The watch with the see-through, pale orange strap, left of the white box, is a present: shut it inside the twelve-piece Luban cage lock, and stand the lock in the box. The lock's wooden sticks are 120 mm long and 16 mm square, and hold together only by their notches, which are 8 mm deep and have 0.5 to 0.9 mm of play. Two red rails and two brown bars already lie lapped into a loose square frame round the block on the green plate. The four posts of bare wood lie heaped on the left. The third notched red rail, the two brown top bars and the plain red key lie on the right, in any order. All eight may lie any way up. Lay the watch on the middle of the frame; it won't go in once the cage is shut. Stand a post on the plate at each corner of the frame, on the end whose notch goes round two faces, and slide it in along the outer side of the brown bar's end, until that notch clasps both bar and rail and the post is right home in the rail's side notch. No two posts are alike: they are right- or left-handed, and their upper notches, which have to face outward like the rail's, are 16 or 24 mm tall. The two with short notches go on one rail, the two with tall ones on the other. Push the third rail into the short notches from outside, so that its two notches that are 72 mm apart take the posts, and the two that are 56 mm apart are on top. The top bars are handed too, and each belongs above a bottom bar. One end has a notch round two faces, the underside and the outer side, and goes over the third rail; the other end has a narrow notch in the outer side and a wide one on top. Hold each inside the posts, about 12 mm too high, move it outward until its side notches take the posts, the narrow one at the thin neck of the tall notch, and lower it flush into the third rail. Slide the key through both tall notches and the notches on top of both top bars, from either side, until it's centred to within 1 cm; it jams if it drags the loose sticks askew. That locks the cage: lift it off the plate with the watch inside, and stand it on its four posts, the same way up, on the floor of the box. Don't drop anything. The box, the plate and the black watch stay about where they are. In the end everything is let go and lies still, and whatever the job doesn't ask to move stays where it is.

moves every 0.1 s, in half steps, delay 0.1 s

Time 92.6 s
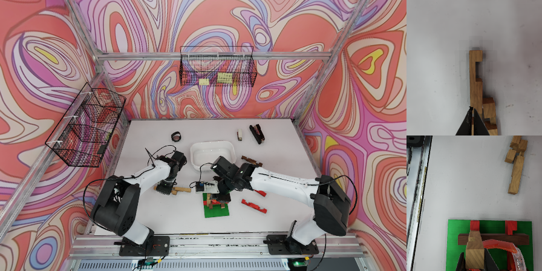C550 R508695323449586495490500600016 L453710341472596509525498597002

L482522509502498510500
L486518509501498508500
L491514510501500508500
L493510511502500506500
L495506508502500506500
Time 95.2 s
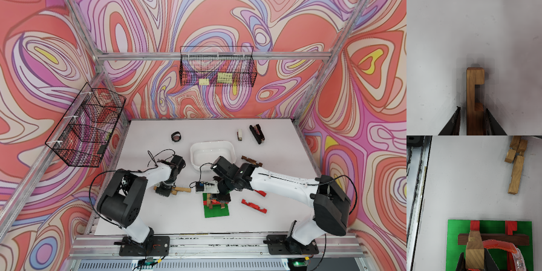C550 R508695323449586495490500600016 L449719342467594509523498597025

L494508500
L496506500
L497504499
L497502497
L497502497
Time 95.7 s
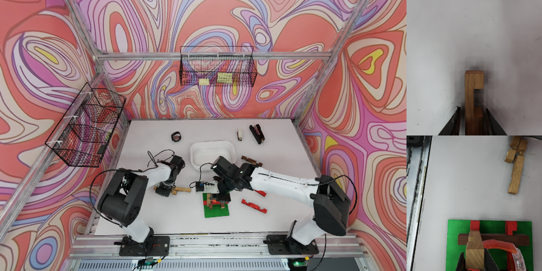C550 R508695323449586495490500600016 L449720342468594510523498597025

L497502497
hold
hold
L498500501498500501475
L498500501498500501475
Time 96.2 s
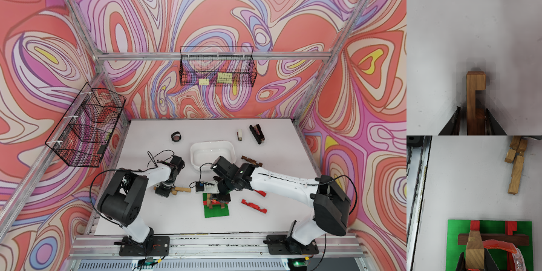C550 R508695323449586495490500600016 L448720342467594509524499597020

L500500500500500500486
L500500500500498500486
L500500500500498500486
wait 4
R500500500500500500520 L498488494496500501490
R500500500500500500520 L496478489494500502490
R509494496497500499516 L497460493
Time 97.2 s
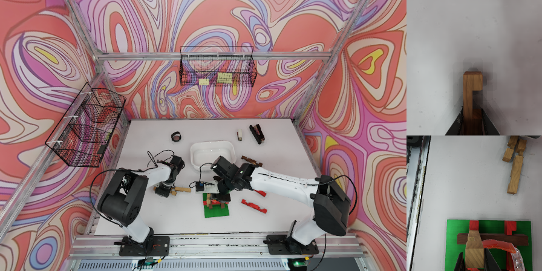C550 R507695324449586497491499600026 L448720341467594508524500597016

R521490488494498496500 L499444503500502500490
R531476486492498495500 L504440500504512500490
R537460486490500495500 L505442492505520502490
R536442487489504498500 L506448476503530507490
R527424488486508503500 L506452470502534510490
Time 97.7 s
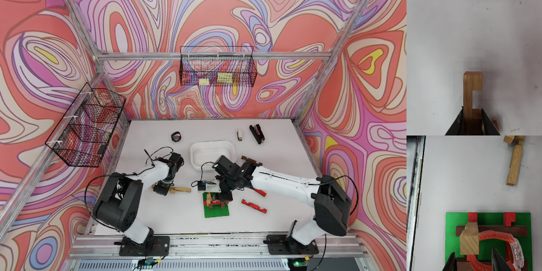C550 R511695325453588496493501600034 L448713341466594509527500596016

R519426489480514503500 L508452459500542513490
R516438485471520502500 L505452451500544513490
R513448484463524499500 L506452448501548515490
R512456481459528498500 L507452450504548516490
R507462485454530498500 L506454453504548516490
